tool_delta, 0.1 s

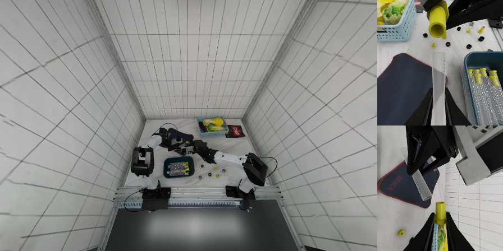R 4 749 453, -54 40 74, -5 -89 45, 21. L -86 810 446, 76 65 6, 9 -1 -100, 18. Camera 923, 0 76 64, 100 0 0

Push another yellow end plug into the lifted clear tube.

R503491506503500499485 L500500500500500500487
